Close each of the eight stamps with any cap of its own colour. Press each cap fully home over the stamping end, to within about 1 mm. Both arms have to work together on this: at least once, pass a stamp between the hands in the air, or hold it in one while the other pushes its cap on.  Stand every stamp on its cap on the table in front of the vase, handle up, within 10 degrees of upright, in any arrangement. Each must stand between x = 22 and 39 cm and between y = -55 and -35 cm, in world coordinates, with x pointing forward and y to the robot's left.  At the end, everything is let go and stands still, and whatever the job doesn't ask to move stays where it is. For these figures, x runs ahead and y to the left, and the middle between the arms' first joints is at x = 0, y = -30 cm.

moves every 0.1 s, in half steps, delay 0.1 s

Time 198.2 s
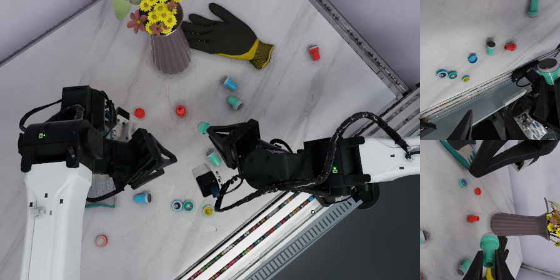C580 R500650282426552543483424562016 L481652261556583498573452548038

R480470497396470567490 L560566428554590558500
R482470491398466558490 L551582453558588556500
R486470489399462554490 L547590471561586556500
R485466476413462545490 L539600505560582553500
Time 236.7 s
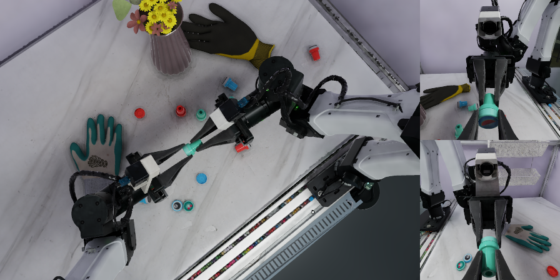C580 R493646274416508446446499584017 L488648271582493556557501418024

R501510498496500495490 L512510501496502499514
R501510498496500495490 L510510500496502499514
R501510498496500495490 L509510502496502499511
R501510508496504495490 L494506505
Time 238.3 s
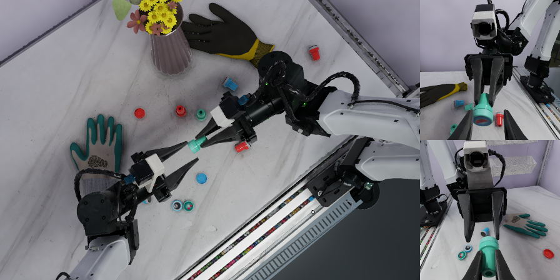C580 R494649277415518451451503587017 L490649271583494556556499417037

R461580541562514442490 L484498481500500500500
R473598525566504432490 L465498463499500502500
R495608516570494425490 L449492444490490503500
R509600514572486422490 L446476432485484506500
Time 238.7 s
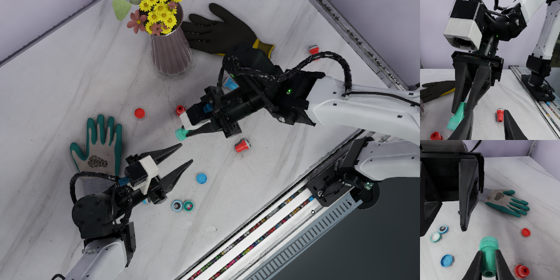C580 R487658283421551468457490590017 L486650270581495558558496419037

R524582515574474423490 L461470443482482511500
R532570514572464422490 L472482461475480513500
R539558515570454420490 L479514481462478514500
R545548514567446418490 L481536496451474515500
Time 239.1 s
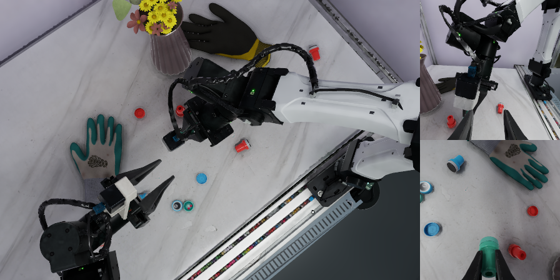C580 R486669285449584484441480578017 L479641261575501566566496425037

R543550513557444418490 L487538518455476516500
R540554513549444419490 L497532530462480517500
R537562511530460435490 L503530522475488513500
R538564506516474449490 L504526511483494510500
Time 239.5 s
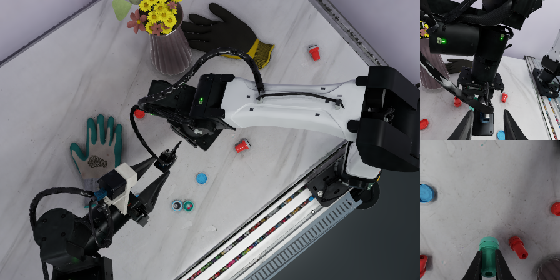C580 R487677286484599501418487556017 L477643264566519573575487435037

R533540503506484469490 L498520503492496507500
R518516499502488481490 L500510503496498505500
R507500498500490493490 L498510496490498490492
R502496497499492494490 L497516488479496474492
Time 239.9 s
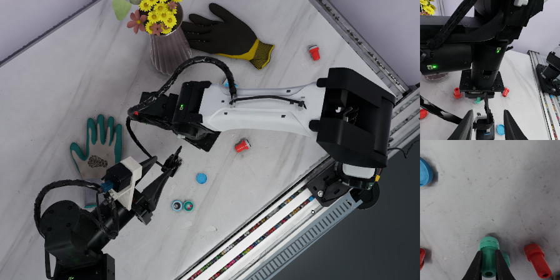C580 R491684287499600505414497551017 L477647264564525573577484438036

R502506494499494492490 L490542467457492447495
R502514494497494490490 L484566448440490424500
R502522494497494490490 L482582434426490409500
R505526494497494488490 L488578430421490402500
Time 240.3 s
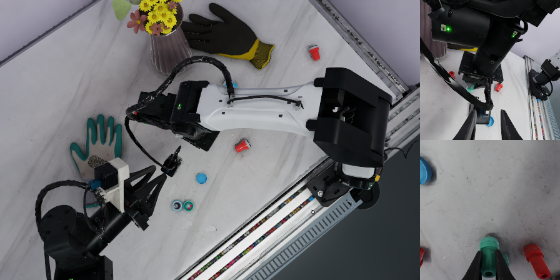C580 R491684287501600505413498550017 L474655260564526572574454451030

R502520494497496490515 L497546445437494417500
R502514494498496493515 L503520460455498433500
R502510494498496493512 L510496477477504457500
R502502494498496496500 L512490484491506476500
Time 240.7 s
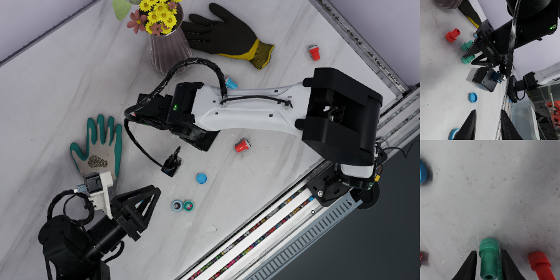C580 R491687287504600504413501550031 L471665253568525569553418478030

R502476494500496497517 L512490487498506486500
R502450494500496497517 L510492487502506491500
R502404494498496499510 L508494489502506494500
R502364494 L508496489502506494500
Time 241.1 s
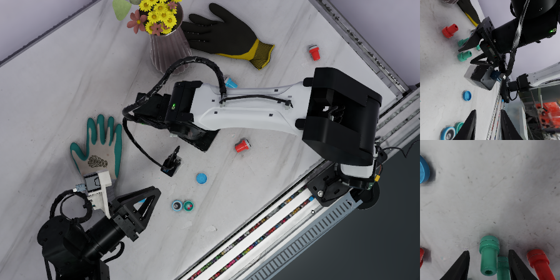C580 R491684287505600504413502550047 L472664252570522568545413482030

R517350498500524503500 L507498490
R535350504502552507500 L505500494
R566392515502584511500
R581428526502606514500
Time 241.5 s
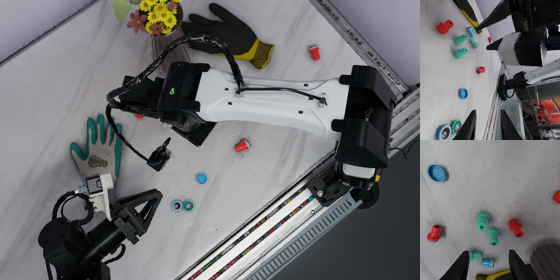C580 R489665288499600506420496560048 L473664251572520567543412480030

R585466540500622517500
R579492542499628522500
R566512542497628528500
R555520544498628536500
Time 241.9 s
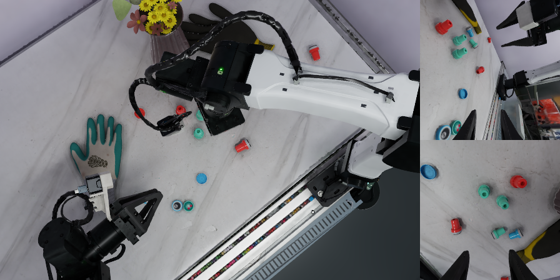C580 R504660294497600508465492593048 L473664251572520566543412480030

R545530547497628540500
R535538549496626545500
R522562547493620545500
R513580542492614547500
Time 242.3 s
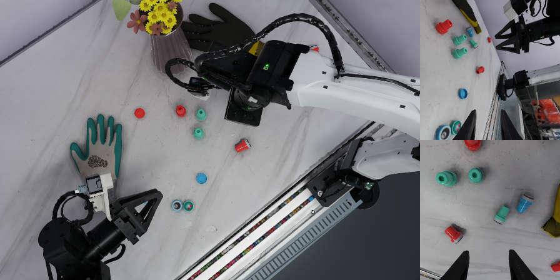C580 R517667300491599511528492596048 L473664251572520566543412480030

R490572530493582535500
R472554524495554524500
R457520520500528520500
R466510512499516514500
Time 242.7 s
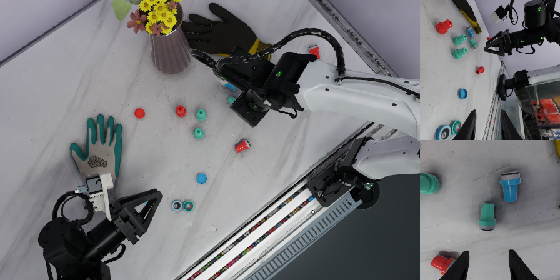C580 R521680304487598513564499577048 L473664251572520566543412480030

R476500505500508510500
R483498502500504507500
R487500500501502506500
R489500502501502506500
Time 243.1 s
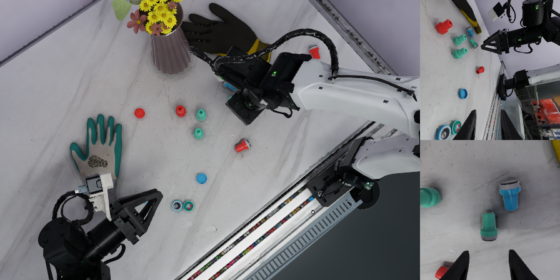C580 R519680305485598514567500574048 L473664251572520566543412480030

R489500502
R494500501
hold
hold
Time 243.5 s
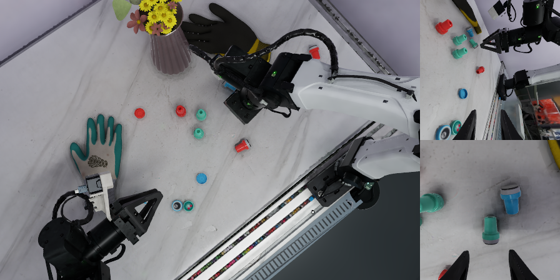C580 R517680306483597514568502573048 L473664251572520566543412480030

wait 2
R500522503496496492500 L502502511490498490507
R500542507492494487500 L506506522480498480507
R497554508490494483500 L525510549467496465500
R490546510491494486500 L540506576459496454500
